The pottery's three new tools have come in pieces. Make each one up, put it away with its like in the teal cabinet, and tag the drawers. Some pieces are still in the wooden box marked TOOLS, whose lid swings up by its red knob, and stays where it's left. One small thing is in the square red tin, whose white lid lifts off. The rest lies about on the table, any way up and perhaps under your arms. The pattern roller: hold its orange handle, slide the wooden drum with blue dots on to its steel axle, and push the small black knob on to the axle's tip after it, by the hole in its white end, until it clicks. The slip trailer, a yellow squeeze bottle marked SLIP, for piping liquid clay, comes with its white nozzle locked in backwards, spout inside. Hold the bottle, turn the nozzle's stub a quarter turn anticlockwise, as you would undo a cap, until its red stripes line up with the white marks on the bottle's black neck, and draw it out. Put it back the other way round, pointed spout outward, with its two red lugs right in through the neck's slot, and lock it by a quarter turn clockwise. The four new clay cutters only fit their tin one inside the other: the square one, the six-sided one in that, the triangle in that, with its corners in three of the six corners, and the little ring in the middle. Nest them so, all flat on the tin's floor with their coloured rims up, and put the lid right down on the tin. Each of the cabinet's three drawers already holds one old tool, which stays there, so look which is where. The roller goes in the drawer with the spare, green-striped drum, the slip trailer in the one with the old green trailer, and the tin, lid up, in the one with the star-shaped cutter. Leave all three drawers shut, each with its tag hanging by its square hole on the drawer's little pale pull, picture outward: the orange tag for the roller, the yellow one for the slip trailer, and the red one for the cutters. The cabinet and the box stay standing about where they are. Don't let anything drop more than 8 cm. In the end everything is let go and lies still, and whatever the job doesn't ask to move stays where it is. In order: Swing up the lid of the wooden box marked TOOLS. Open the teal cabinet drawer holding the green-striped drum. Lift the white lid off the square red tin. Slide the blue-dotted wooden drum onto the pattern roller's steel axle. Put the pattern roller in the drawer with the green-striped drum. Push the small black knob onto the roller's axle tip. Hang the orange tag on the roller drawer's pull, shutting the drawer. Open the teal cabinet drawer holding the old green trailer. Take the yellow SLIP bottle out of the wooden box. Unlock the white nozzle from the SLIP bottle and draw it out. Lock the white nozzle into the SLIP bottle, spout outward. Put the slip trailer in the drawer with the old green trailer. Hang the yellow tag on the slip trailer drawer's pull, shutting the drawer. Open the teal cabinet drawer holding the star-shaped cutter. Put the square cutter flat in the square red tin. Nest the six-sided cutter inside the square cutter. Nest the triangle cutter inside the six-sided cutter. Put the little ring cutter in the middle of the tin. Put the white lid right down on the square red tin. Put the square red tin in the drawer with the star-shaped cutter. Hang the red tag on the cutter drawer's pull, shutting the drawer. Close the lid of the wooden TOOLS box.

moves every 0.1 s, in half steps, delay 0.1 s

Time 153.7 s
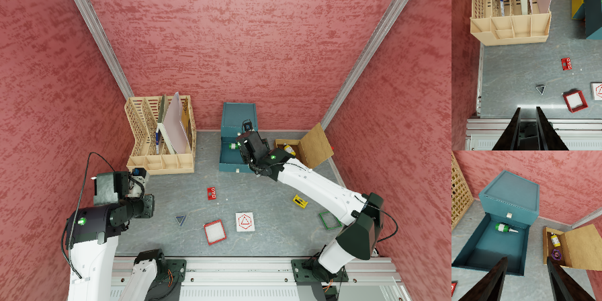C551 R536639370511553584594467509059 L437644310501586550600499500026

R563564521467488486500
R561564520467488490500
R560568522467488492500
R559574524465488491500
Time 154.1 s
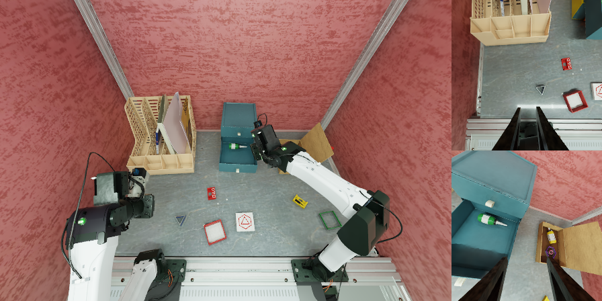C551 R548645375511563577593466515059 L437644310501586550600499500026

R536566513471488492500
R533572514470488493500
R537572520470488495500
R550578527467488498500
